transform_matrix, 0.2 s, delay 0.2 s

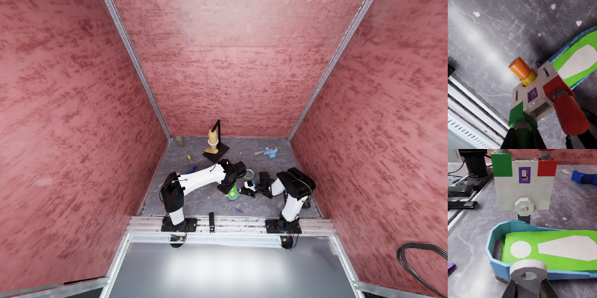R 197 -66 44, -9 96 -25, 100 9 1, 18. L 165 31 141, -1 -1 -100, 81 -58 0, 15. Camera -130 52 873, 64 0 -77, 1 -100 1
right matrix: -0.027 0.996 -0.086 0.197 0.248 0.090 0.965 -0.066 0.968 0.005 -0.250 0.044; gripper: 0.018
left matrix: 0.582 0.813 -0.010 0.165 0.813 -0.583 -0.014 0.031 -0.017 0.000 -1.000 0.141; gripper: 0.015

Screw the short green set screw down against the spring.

right gripper: 0.000
left matrix: 0.687 0.726 -0.012 0.165 0.726 -0.687 -0.005 0.031 -0.012 -0.006 -1.000 0.139; gripper: 0.000
